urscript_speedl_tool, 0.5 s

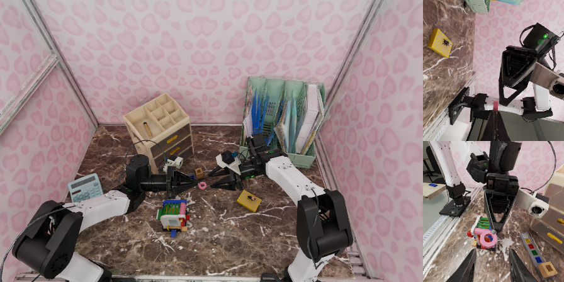R -1 684 393, -95 26 -16, -16 5 99, 43. L -67 697 389, 99 12 6, 11 -98 13, 3. Camera 912, -1 77 63, 100 1 0

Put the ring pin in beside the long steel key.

speedl(in_tool([0.000, -0.001, 0.000, -0.01, 0.00, 0.01]), a=5) # right
rq_move(140) # right
speedl(in_tool([0.000, 0.000, 0.000, 0.00, 0.00, 0.00]), a=5) # left
rq_move(255) # left
